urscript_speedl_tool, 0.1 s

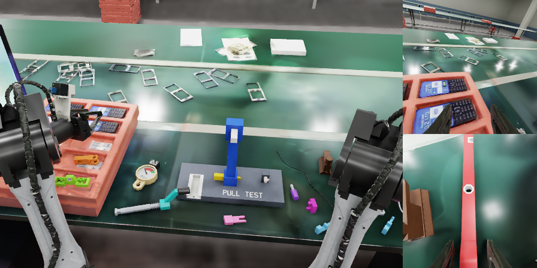R 400 713 647, 30 74 60, 90 1 -44, 40. L -296 570 761, 49 15 86, 87 -20 -46, 48. Camera 730, 0 64 76, 100 0 0

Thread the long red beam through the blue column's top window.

speedl(in_tool([-0.002, 0.002, -0.004, 0.00, 0.00, 0.00]), a=5) # right
rq_move(144) # right
speedl(in_tool([0.000, 0.000, 0.000, 0.00, 0.00, 0.00]), a=5) # left
rq_move(122) # left
